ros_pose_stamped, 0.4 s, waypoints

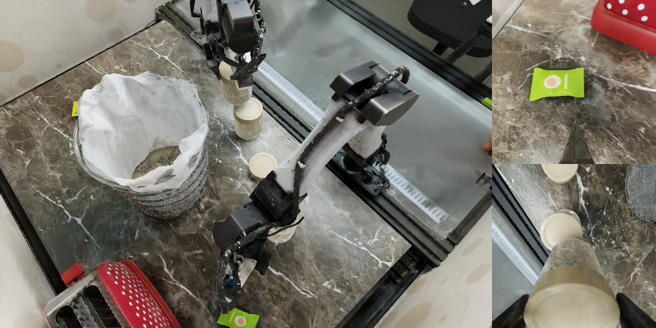R 142 -18 223, 0 3 -100, 89 -45 -1, 84. L 437 330 54, 58 29 -76, 42 -91 -2, 0. Camera 479 406 792, -30 -34 -89, -75 66 0
right_pose: {position: {x: 0.1415, y: -0.0182, z: 0.2227}, orientation: {x: -0.852, y: -0.523, z: -0.008, w: 0.013}}
right_gripper: {position: 0.0838}
left_pose: {position: {x: 0.4373, y: 0.3297, z: 0.0540}, orientation: {x: -0.917, y: -0.197, z: -0.335, w: 0.083}}
left_gripper: {position: 0.0000}

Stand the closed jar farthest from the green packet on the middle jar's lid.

right_pose: {position: {x: 0.1370, y: 0.0070, z: 0.2227}, orientation: {x: -0.855, y: -0.518, z: -0.013, w: 0.012}}
right_gripper: {position: 0.0697}
left_pose: {position: {x: 0.4471, y: 0.3318, z: 0.0660}, orientation: {x: -0.901, y: -0.230, z: -0.357, w: 0.091}}
